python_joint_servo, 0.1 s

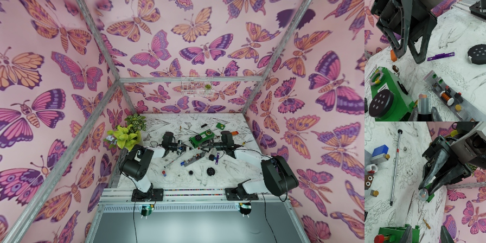R joints 19 82 37 7 -56 -106, 267 -61 154, 14 93 -35, 35 28 90, 31. L joints -24 97 39 25 62 60, 269 21 130, 0 -97 -26, -87 13 -48, 14. Camera -114 77 889, 65 0 -76, -1 -100 0
right.servo_j([0.336, 1.432, 0.641, 0.131, -0.972, -1.843])
right.gripper.move(0.031)
left.servo_j([-0.424, 1.689, 0.673, 0.436, 1.078, 1.054])
left.gripper.move(0.014)

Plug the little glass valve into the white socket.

right.servo_j([0.339, 1.440, 0.642, 0.124, -0.995, -1.841])
left.servo_j([-0.424, 1.689, 0.673, 0.437, 1.078, 1.054])
left.gripper.move(0.009)
